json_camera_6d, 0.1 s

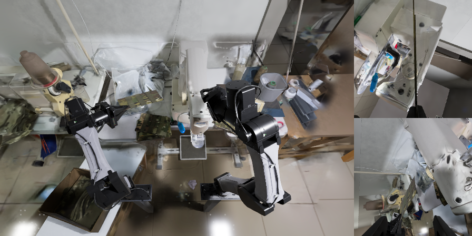R 107 -71 651, -38 -41 83, 47 69 55, 56. L -226 -44 797, 73 -40 55, -6 -84 -54, 3. Camera 985, -3 -54 -84
{"right": {"position": [0.107, -0.071, 0.651], "rotation": [0.798, -0.598, 0.070, 0.468, 0.690, 0.553], "gripper": 0.056}, "left": {"position": [-0.226, -0.044, 0.797], "rotation": [-0.681, -0.362, 0.636, -0.055, -0.841, -0.538], "gripper": 0.003}}

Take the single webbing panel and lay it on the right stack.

{"right": {"position": [0.092, -0.078, 0.640], "rotation": [0.850, -0.515, 0.109, 0.353, 0.711, 0.608], "gripper": 0.055}, "left": {"position": [-0.201, -0.076, 0.753], "rotation": [-0.665, -0.449, 0.597, -0.048, -0.772, -0.634], "gripper": 0.000}}
